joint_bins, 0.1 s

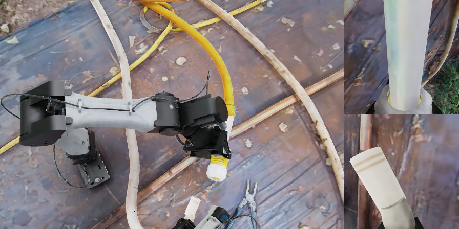R joints 1 60 38 -61 -27 -12, 164 -114 100, 10 46 -88, 28 -86 -42, 25. L joints -20 86 56 -25 25 -79, 328 0 138, 35 -58 -73, 65 -42 64, 47. Camera 150 -75 1003, 13 25 -96, 89 -45 0

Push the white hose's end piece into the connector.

127 129 129 127 126 128 0 127 127 128 128 127 128 1
